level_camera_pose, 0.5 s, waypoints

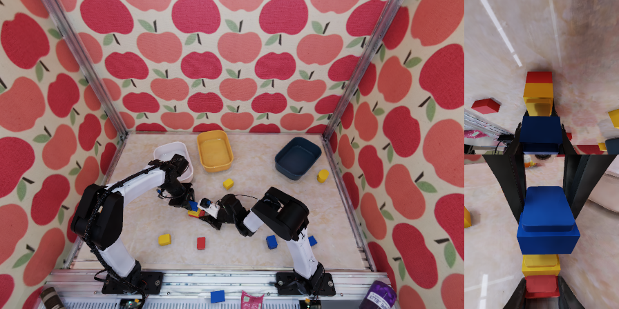R -121 877 372, -86 45 24, 27 0 96, 31. L -166 818 388, 37 92 -11, 26 1 97, 31. Camera 894, 0 78 63, 100 -1 0
R470719343414545524527500596031 L458705347537592489526501597031

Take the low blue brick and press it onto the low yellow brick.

R470720343414546524528501596024 L459709346536593488526502597027
